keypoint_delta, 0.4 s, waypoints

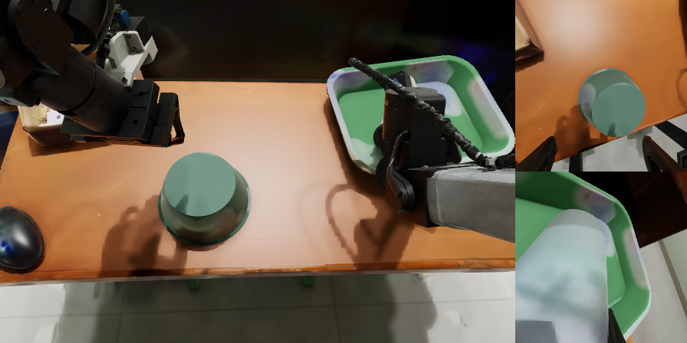R 291 490 323, 56 51 65, 73 -68 -10, 8. L -129 395 254, 25 94 22, 96 -21 -18, 80. Camera 562, 2 89 46, 100 -3 0

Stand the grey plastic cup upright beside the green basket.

R500500500506495499494506501 L408568488552447470582506433
